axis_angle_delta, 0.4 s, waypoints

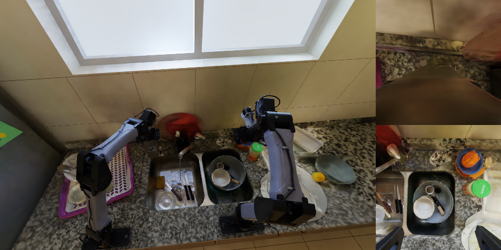R 278 -353 305, 46 1 -89, 2 -100 0, 92. L 455 129 149, 44 3 -90, 9 -100 1, 88. Camera -122 -64 839, 69 -5 -72, -9 -100 -2

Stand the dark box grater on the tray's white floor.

right position: 0.0 0.0 0.0
left position: -0.2 0.6 2.2; rotation: 0.80 -0.60 0.02 1.1; gripper: 2.9
